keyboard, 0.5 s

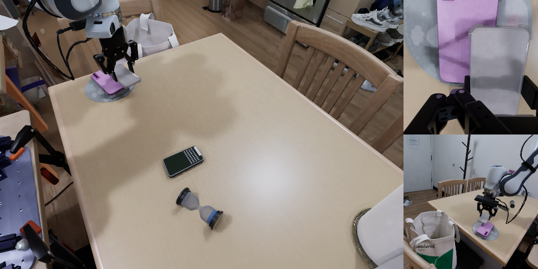R -269 478 647, -1 100 -2, 71 2 70, 63. Camera 533, 0 78 63, 100 1 0

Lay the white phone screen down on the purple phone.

> a30 f2 w9 e1 x40
